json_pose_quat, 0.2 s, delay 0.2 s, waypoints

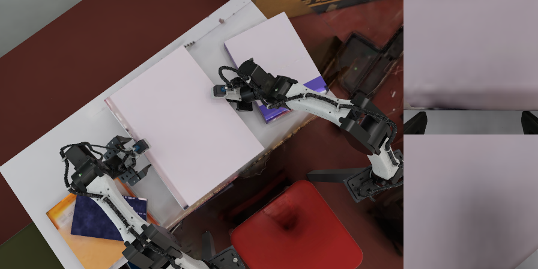R 454 2 34, 27 63 -73, 90 -44 -4, 0. L 430 317 104, 11 -62 -78, -99 -12 -4, 94. Camera 275 182 1283, 9 -5 -99, -49 -87 0
{"right": {"position": [0.454, 0.002, 0.034], "rotation": [0.213, -0.792, -0.485, -0.302], "gripper": 0.000}, "left": {"position": [0.430, 0.317, 0.104], "rotation": [0.206, 0.701, -0.630, 0.263], "gripper": 0.094}}

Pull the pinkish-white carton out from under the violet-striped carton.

{"right": {"position": [0.439, 0.058, 0.037], "rotation": [0.236, -0.768, -0.497, -0.328]}, "left": {"position": [0.423, 0.303, 0.082], "rotation": [0.238, 0.686, -0.636, 0.262]}}
